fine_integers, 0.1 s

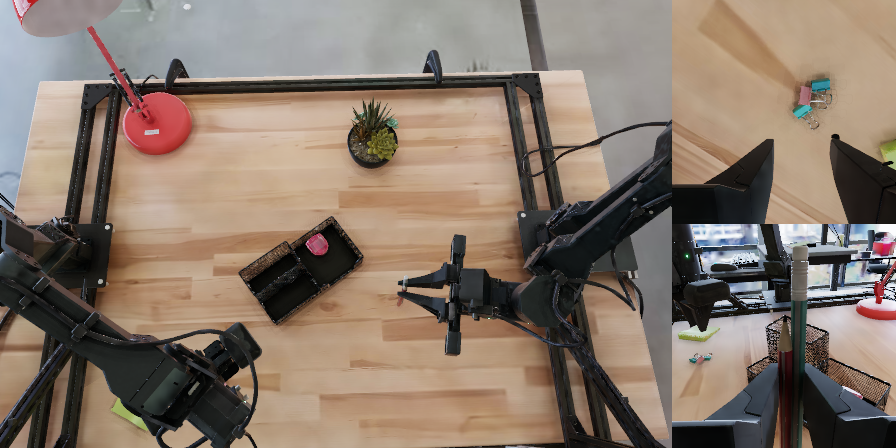R -109 -139 179, 17 98 -13, 98 -17 -2, 11. L -225 172 90, 0 -1 -100, -60 80 0, 28. Camera -223 -24 869, 31 -2 -95, -3 -100 1
-10944,-13850,17864,-14513,-11913,-12439,1104,-22482,17187,9029,9951,-29772,76,2824

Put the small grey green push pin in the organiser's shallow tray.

-10927,-13837,17874,-14517,-11908,-12444,0,-23224,17596,8625,9258,-30087,112,2662
